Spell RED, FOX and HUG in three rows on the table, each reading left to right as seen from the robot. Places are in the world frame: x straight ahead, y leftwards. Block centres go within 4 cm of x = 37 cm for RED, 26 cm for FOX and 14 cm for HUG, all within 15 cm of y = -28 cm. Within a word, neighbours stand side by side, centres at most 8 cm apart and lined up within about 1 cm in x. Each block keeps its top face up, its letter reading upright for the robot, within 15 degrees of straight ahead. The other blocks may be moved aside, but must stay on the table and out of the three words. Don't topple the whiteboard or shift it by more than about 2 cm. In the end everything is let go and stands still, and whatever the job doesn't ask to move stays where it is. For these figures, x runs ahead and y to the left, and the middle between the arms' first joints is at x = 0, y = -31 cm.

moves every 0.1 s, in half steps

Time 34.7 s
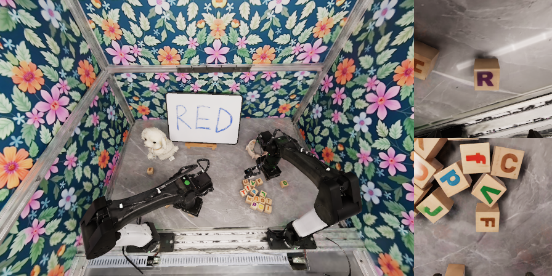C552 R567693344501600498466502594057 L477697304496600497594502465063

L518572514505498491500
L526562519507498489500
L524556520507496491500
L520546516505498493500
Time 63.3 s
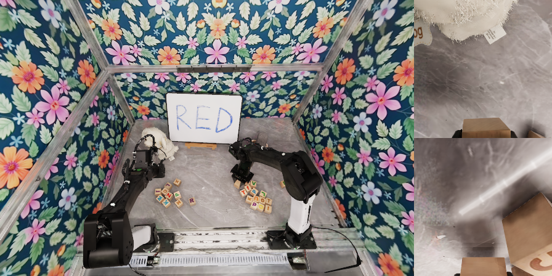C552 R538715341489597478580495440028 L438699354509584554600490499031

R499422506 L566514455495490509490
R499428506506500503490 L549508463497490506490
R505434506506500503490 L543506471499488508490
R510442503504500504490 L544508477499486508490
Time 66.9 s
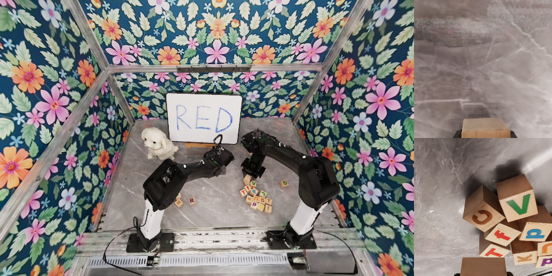C552 R548700342487597480580498440029 L508714366503586552600498498030

L476524500503494510490
L478520502503494508490
L478516502503494508490
L478516500503494508490
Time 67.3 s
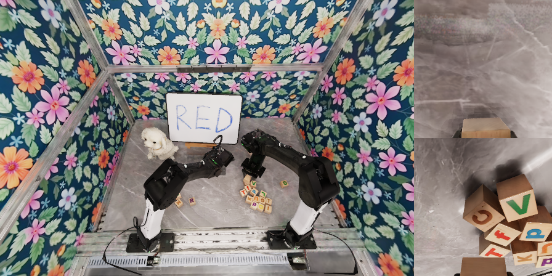C552 R548700342487597480580498440029 L508715366502586551600498499030

L480516500503494508490
L480514500503494508490
L482512500501496508490
L488508501503498506490
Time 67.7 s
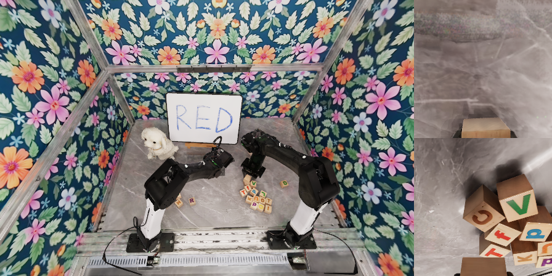C552 R548700342487597480580498440029 L507716366499585552600501500030

L494502501
hold
hold
hold
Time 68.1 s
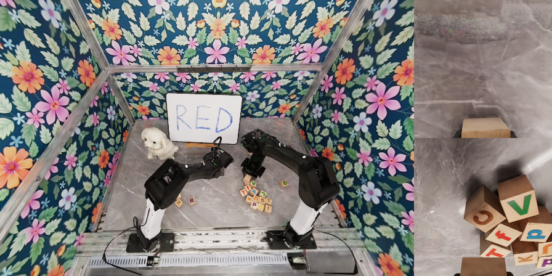C552 R548701342487597480580498440029 L506717366498585553600502501030

hold
L500500500498500500517
L500500500498500500517
L500500500498500500515
hold
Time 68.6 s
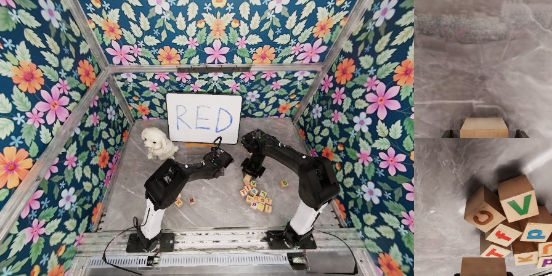C552 R548701342487597480580498440029 L506717366498585553600502501046

hold
hold
L502466498
L502432500
L487410473489496495500
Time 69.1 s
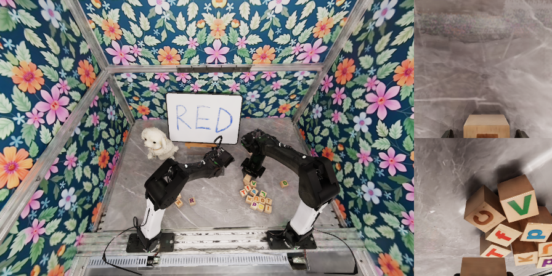C552 R548701342487597480580498440029 L505714366496586551600504501046

L472398447479490490500
L458414422473486487505
L453440412471484487505
L448468407467484489500
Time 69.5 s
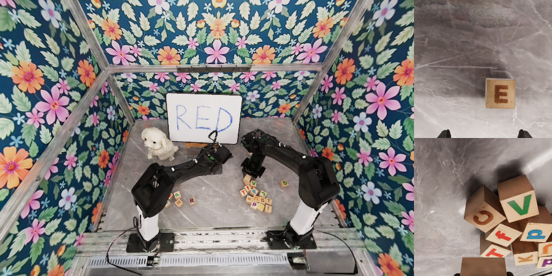C552 R548701342487597480580498440029 L501702357498590543600500506050

L458490424473488493500
L456498422471488495500
L456496418471486493500
L449492409471486491500
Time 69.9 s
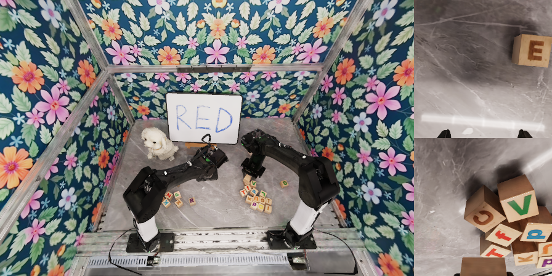C552 R548701342487597480580498440029 L495703347496595530599500512050

L446486405469484491505
L448486403469482491505
L465490429477486492500
L465496433477488494500
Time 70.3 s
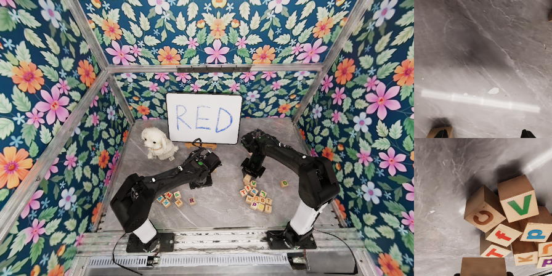C552 R548701342487597480580498440029 L488702336497598519598499518054

L465496435477488494500
L465496435477488494500
L465494435479488494500
L472494441481490496500
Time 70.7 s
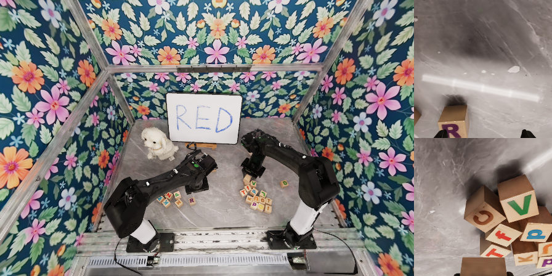C552 R548701342487597480580498440029 L484702329498599511597500523054

L472496447481492496500
L480496460486492497500
L480496462488494497500
L482496464490494497500
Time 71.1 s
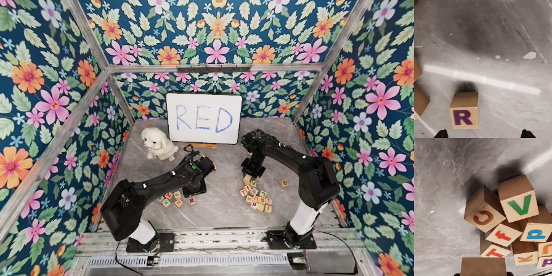C552 R548701342487597480580498440029 L482702325498600505597501525054

L482496466490494497500
L483496468490494497500
L485498467490494497500
L483498470490494497500
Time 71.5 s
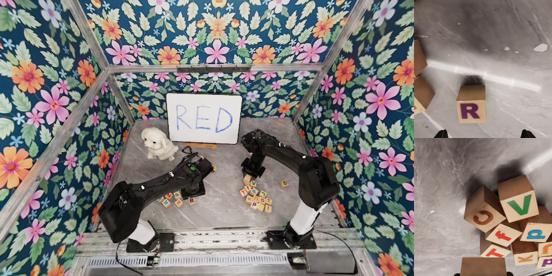C552 R548701342487597480580498440029 L481703322498600503596501527054

L485500471492494497500
L485502473492494497500
L487502475492496497500
L492498481494496497500
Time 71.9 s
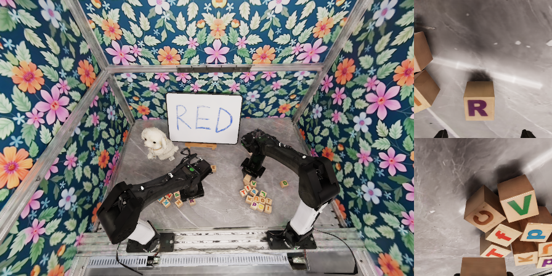C552 R548701342487597480580498440029 L479704321497600500596502528054

L494494484496496496500
L494494484
L494494484
L494494484
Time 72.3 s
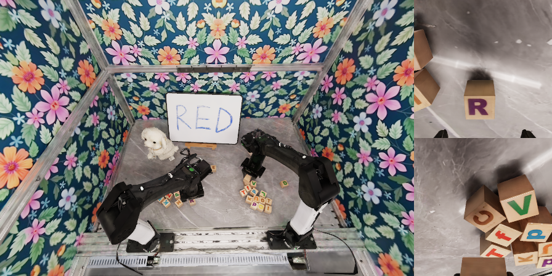C552 R548701342487597480580498440029 L479704320498600500596502529054

L495494486
L495496490
L495500492
L496502496
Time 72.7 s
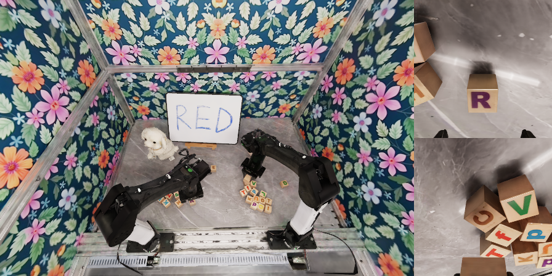C552 R548701342487597480580498440029 L479703319499600499596501529054

hold
hold
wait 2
L503518506
L505536510504500498500
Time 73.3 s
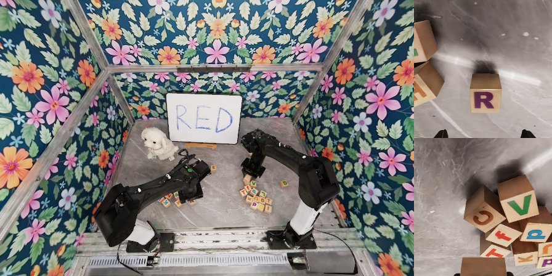C552 R548701342487597480580498440029 L478704318499600498595502530054

L507536509
L509538511
L511536513
L509534511
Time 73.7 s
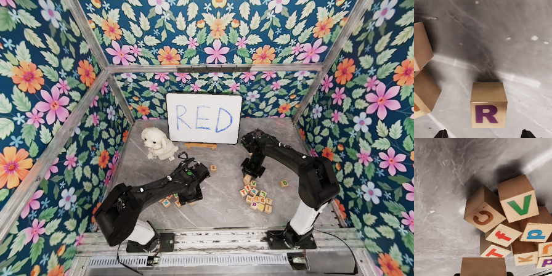C552 R548701342487597480580498440029 L478709318499600499595501530054

L507534509
L509530511500500500500
L507528509
L507528509
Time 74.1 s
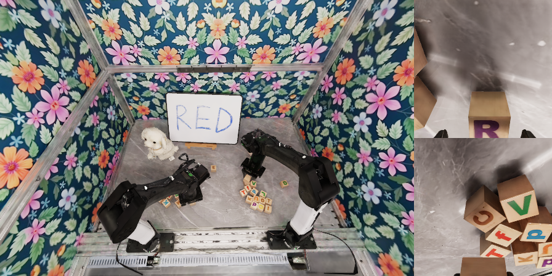C552 R548701342487597480580498440029 L478712318499600498595501530054

L507528505
L507526505
L507526505
L507524505
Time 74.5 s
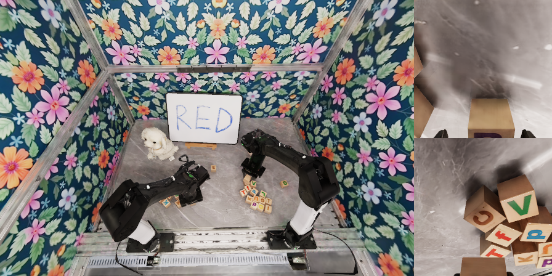C552 R548701342487597480580498440029 L478714318499600498595501530054

L507520505
L507516505
L507512505
L505512506
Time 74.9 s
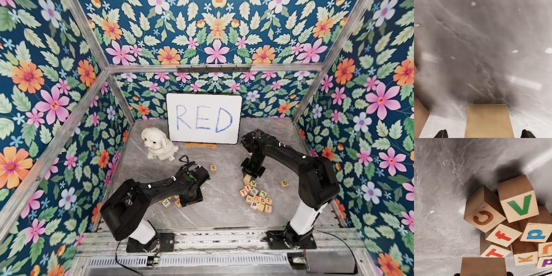C552 R548701342487597480580498440029 L478716319499600499595501530054

L504510504
L502506502
hold
hold
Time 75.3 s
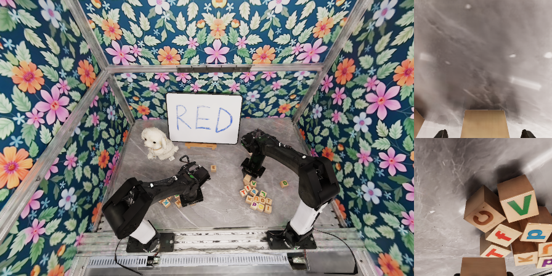C552 R548701342487597480580498440029 L479717319500600499595501530054

hold
hold
L500500500500502502460
L500500500500502502460
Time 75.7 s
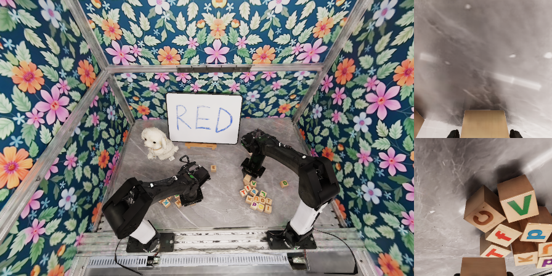C552 R548701342487597480580498440029 L479717319500600499595501530033

L500500500500500502463
L498500500500500500472
L498500500500500500472
L498500500500500500472
L500476500
L500452500
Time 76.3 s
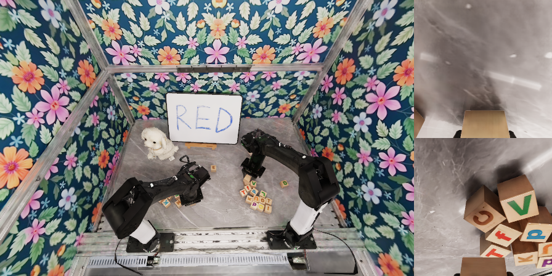C552 R548701342487597480580498440029 L478717319499600498595502530029

R492502501508500495490 L500424500
R484504500517500488490 L502402504
R476504502526500481490 L509410529502506498490
R468500503532500479490 L511432551500510500490
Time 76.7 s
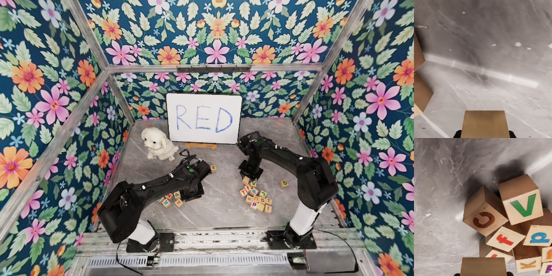C552 R546703341494599484581495441029 L480705322500600500596500529029

R471492511536502480490 L510454561498512502490
R478488516538504482490 L511476567496514504490
R480484518540506482490 L513484571496518502490
R480484518540506482490 L516486581498520502490
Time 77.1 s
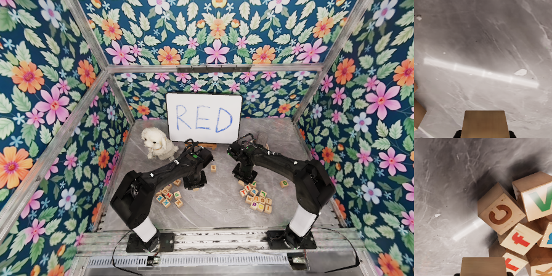C552 R541705340505600497581494442029 L483702334499600498597502525029

R484482518535506486490 L512488563500516500490
R484482518535504486490 L516488561500516500490
R484482518537504484490 L517488565500518500490
R479484514538504482490 L523488584502518500490
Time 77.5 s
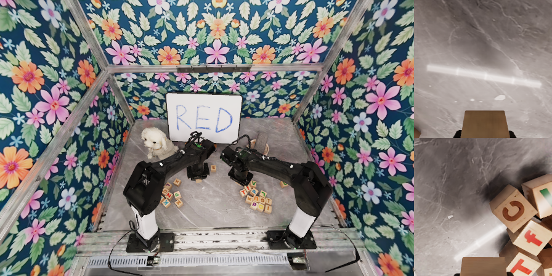C552 R539705341512599508581495442029 L486702343498600497598502519029

R485486514531504487490 L514490563502514498490
R484488516534504482490 L512494559500516500490
R480492516540504478490 L514498563500516500490
R479492514536504480490 L516498559500514500490
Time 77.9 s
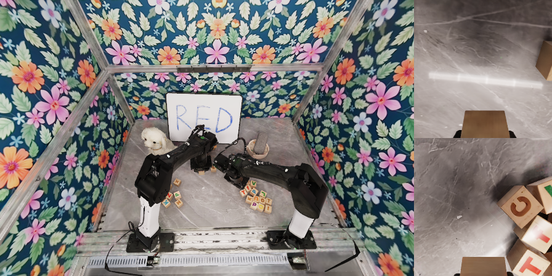C552 R536704340520596521581495442029 L489703354499600498599501512029

R470490517540504478490 L514506555500512500490
R468484525548506477490 L509510547500514500490
R464486526553504472490 L511518547502512498490
R466490518555502470490 L508526543502512498490
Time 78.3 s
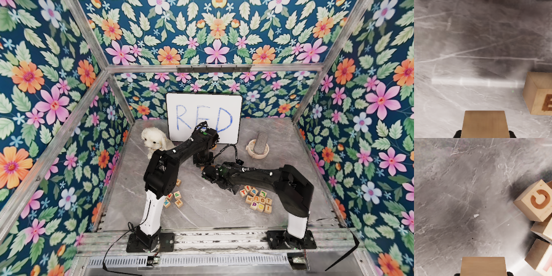C552 R530706340531588536581495442029 L492706362499600498600501506029

R476494519557504468490 L505528530504510498490
R482496522559504468490 L509526525506508495490
R490500521548504477490 L508522521506504495490
R496502521537502486490 L505526514
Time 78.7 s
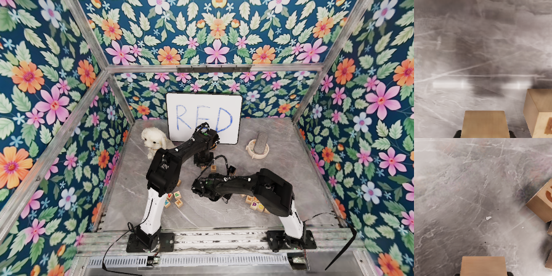C552 R526712340544572554581494441029 L492711365499600498600501503029

R500490518526502495490 L501524508
R498492516520500498490 L498524504
R497502512516500498490 L501522506
R499504510512498497490 L501516506
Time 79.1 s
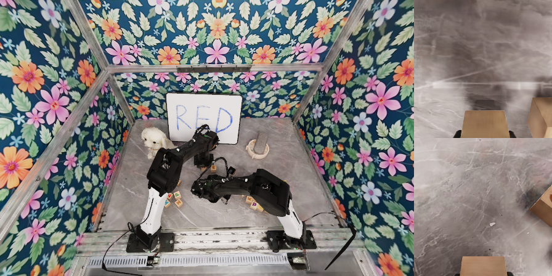C552 R526712342545568557580498440029 L492713364499600498600501502029

R501508508510498497490 L502518504502502500490
R501506506510498497490 L504518502
R501506506510498495490 L506516499500504500490
R505506508510498495490 L504514502
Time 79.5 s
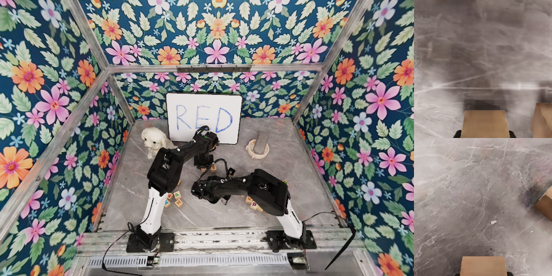C552 R526715342545568558580498440029 L492715364499600498600501502029

R507506509507500493490 L502510502
R509502509508500495490 L502506504
R505498510508500495490 L502504502
R503498508508500497490 L502504502
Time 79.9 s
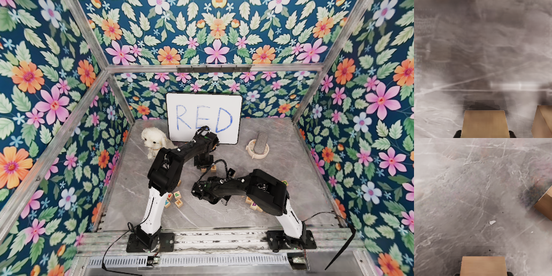C552 R526716342546567558580497440029 L492716364499600498600501502029

R503498508508498497490 L502504502
R503498506508498497490 L502504502
R503498506508498495490 L502504502
R503496506506500495490
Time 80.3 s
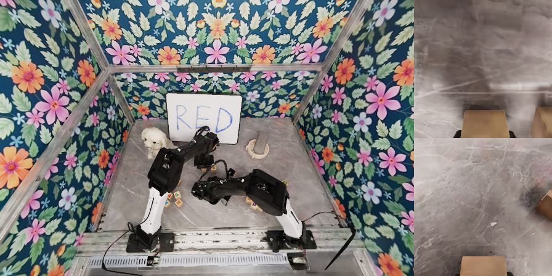C552 R526716342546566559580498440029 L492716365499600498600501501029

R502496504
R502498502
R500498500
hold
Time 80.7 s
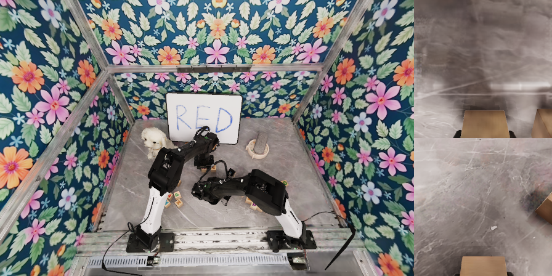C552 R527716343547564560580499440029 L492717365499600498600501501029

hold
hold
hold
hold
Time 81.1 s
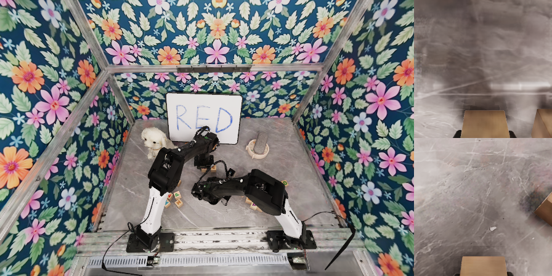C552 R527716343548564560580498440029 L492717365499600498600501501029

hold
hold
hold
R500498500500500502524 L500498500500500500518
R500498500500500502524 L500498500500500500518
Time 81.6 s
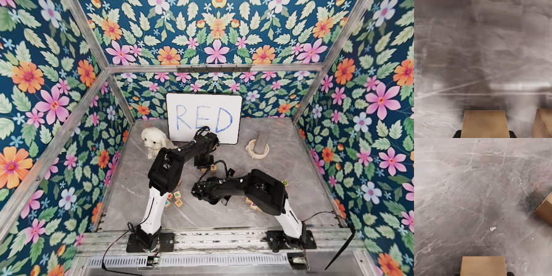C552 R527716343548564560580498440040 L492717365499600498600501501037

R500498500500500502521 L500498500500500500516
hold
hold
hold
R500464500 L500464500
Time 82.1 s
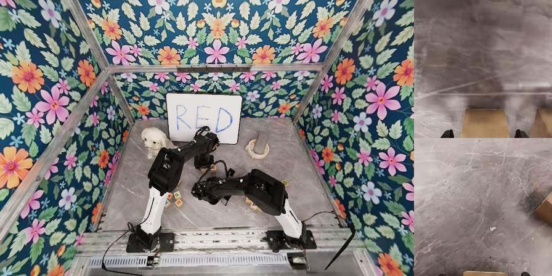C552 R527716343548564560580498440051 L492717365499600498600501501045

R500430500 L500432500
R498430500487500511500 L500422500
R496438500476500523500 L498424498
R498460498465500528500 L489436493
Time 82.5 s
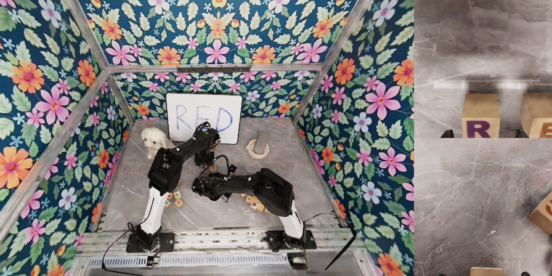C552 R527708343544570556579500439051 L493710366498600497600502501045

R500478496457498531500 L485440491
R495488492453496531500 L480442498
R489490491453496535500 L474444501504498498500
R485490491453494537500 L472450503506498495500
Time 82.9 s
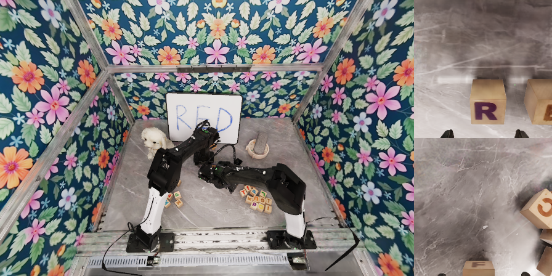C552 R529706343536585538578496437051 L491707364497600495600503500045

R481488492456494539500 L471454507508496495500
R475486494469494533500 L475460507506496495500
R473480495469494535500 L480468500
R476478496468494537500 L485474493504502498500
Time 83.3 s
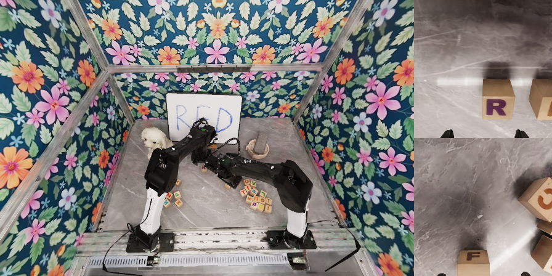C552 R530706343526594523577494437051 L489705365498600496600502501045

R478476500462494542500 L487476493
R484474502460496542500 L487474495
R484476500460494542500 L490472501506498495500
R481478494458492542500 L492472501506498495500
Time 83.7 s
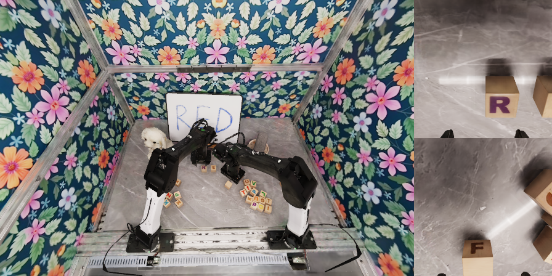C552 R530705345508600502577495436051 L489705364497600495600503500045

R477484490458490542500 L492472501506498495500
R475490487456490543500 L494476503506498497500
R474498485467490531500 L496486502
R478502484478490520500
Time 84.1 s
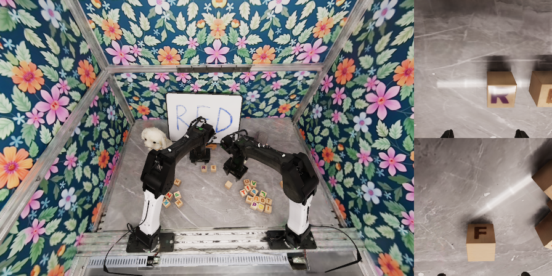C552 R529703345492599485577497437051 L488701365499600499600501501045

R480500486487492513500 L498504498
R481498492493492511500 L498504498
R484498498495494509500 L498504500
R486500499497496506500 L498504500
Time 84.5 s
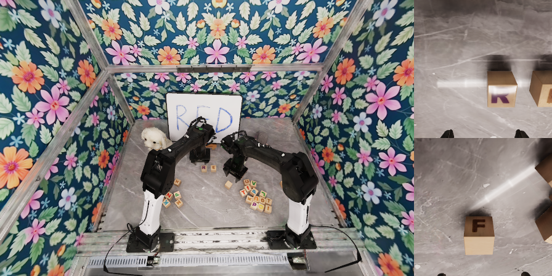C552 R528703344489598481579497439051 L488701365499600499600501501045

R488500499498498504500
R494502499
R496502500
hold
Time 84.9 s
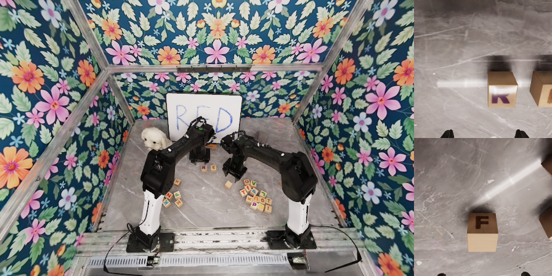C552 R527703343488597480579497439051 L488701365499600499600501501045

hold
hold
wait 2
R494516505502502504500 L487502475498490500505
R490532505504506504500 L475504450498480500505
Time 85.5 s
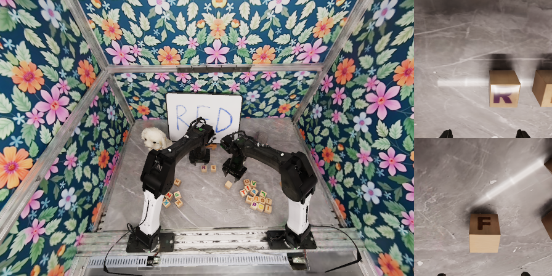C552 R527704344487597481579499439051 L486703362498600496600502502048

R492542501502506504500 L465498429500470500500
R497546492 L469480431508464495500
R497540492 L476472446513462493500
R499534492 L478478446513460493500
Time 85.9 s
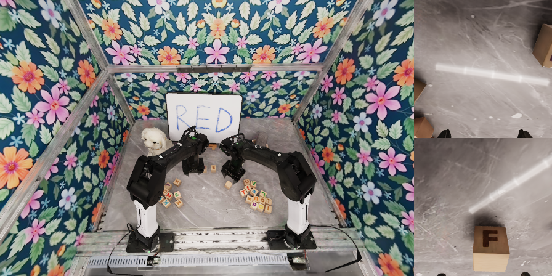C552 R526709344486597483579501439051 L479702349496600494598505518050

R499530492 L478486442512460495500
R501530490498506498500 L478492440510460495500
R501530488498504496500 L476490438510460495500
R503532488496504496500 L477490436510460495500
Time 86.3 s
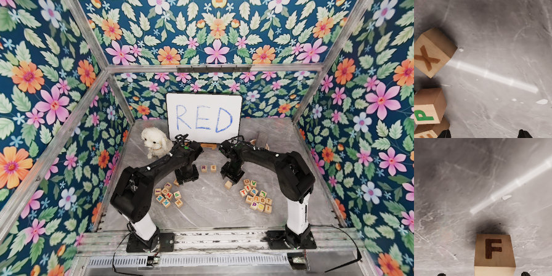C552 R525712343485597483579501438051 L472702337497600495593505537050

R505528489496504496500 L485492449508468495500
R507528489496504496500 L487492453508470495500
R507526489498504496500 L485494455508470495500
R507528487498504496500 L483498451506470497500
